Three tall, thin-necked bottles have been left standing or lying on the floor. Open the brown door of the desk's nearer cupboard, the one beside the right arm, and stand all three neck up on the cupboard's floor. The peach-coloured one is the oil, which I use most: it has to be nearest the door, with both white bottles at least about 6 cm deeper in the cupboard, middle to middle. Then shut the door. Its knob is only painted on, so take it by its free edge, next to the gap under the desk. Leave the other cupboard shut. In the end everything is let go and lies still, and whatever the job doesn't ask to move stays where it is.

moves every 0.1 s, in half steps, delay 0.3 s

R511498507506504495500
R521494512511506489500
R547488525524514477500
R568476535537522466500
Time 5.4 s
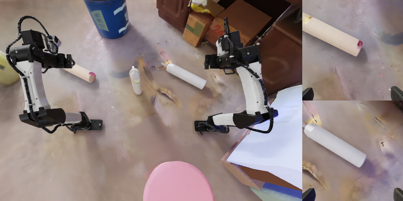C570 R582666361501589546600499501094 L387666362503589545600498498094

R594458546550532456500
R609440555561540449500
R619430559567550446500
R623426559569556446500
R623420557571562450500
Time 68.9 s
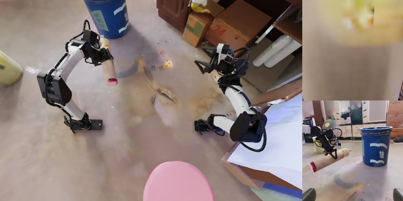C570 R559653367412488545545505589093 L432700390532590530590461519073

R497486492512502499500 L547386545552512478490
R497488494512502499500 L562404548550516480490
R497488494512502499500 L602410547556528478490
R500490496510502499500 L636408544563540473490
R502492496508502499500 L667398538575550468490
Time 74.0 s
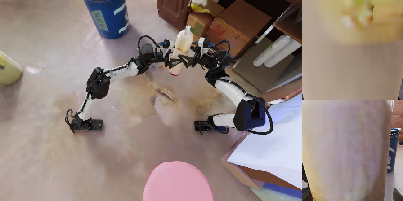C570 R538653376411486544544505590093 L543664375599488504504499400073

R498476502510500503500 L491462493512500485490
R501472492512496503500 L491462493512500485490
R501472492512496503460 L491462493512500485490
R501472492510496503460 L491462493512500485490
R504472496510498503460 L491458491514502482490
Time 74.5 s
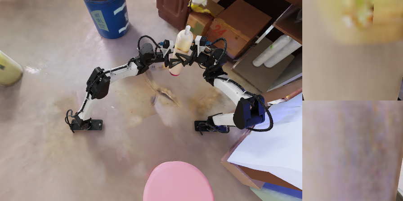C570 R536652377412487545544505589093 L543664375599488504504499400073

R504470496510498503460 L493458491514502482490
R504470496510498503460 L493458491514502482490
R504472496510498503460 L493458491514502482490
R502472496510498503490 L491458491514502482490
R502472496510498503490 L493458491514502482490
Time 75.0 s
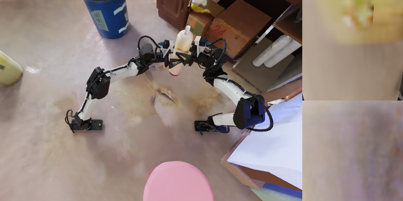C570 R535652376411487543543505590074 L543665375599488505505499400073

R502472496510498503490 L493458491514502482490
R504472498510498503490 L493458491514502484490
R504474498510498503490 L491458493514502484490
R504476498510500503490 L493460493512502485490
R502478498508500503490 L493464491512502485490
R502480498508500503490 L495466489511502487490
R502482498506500503490 L495468490511502487490
R504486500506500503490 L495470490509504489490
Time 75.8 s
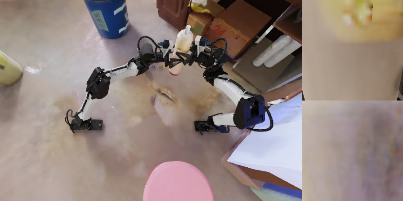C570 R535652376411486543542504590073 L543664375599487505505500400073

R502488500506500503490 L493472493509504489490
R502488500 L495474490509504489490
R502490500 L497474488507504491490
R502494500 L497478490507504491490
R502496500 L497480490505504493490
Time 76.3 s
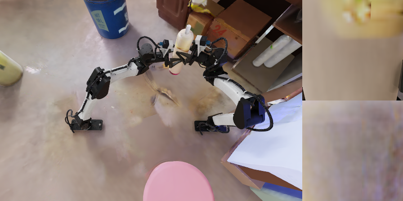C570 R535650376410485542542502591073 L543663375599485506506502400073

R502496500 L495480490505504493490
L497482490505504493490
L497482490505504493490
R498458480519496504490 L510562497489502513490
R493420458537490510490 L523642506472502535490
R493422458535492510490 L523640506472502535490
R494422460535492508490 L519636510473502533490
R494424460535492508490 L519636510471502533490
R494424460535492508490 L519634508471502533490
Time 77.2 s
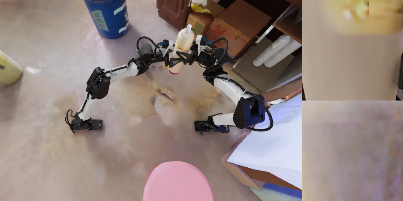C570 R535649376410483541541502591073 L543662375598484506506503400073

R494424460535492508490 L519634508471502533490
R494424460535492508490 L519634510471502533490
R496424462533492508490 L519634508473502533490
R498426464533494508490 L517630508473502533490
R498428464533494508490 L517630508473502533490
R498432466531494509490 L517632508471502533490
R504460483521500506490 L507568507484500520522
R508488501508504503490 L495504507496500504522
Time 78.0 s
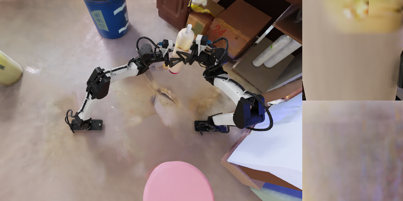C570 R535649376410483541541501591073 L542661375598483506507504400073

R508490503508504503490 L497506506496500504519
R516496516505514506490 L496494515496494502500
R519500526503520508490 L480496518496490502500
R521500530501522508490 L464498520496488502500
R539506526501524508490 L430504518498488502500
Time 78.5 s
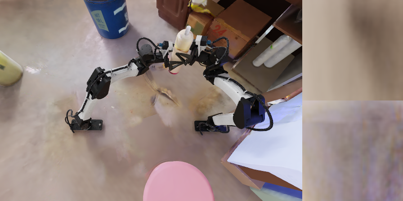C570 R533647372407483532533497594073 L543663373599483501502504400093

R555514522499526506490 L397486515500488498500
R592524512497534506490 L363450517507486491500
R627538502497544506490 L349420518512486485500
R655544501501564508490 L360414511516486482500
R665544504505576510490 L376426505514490484500
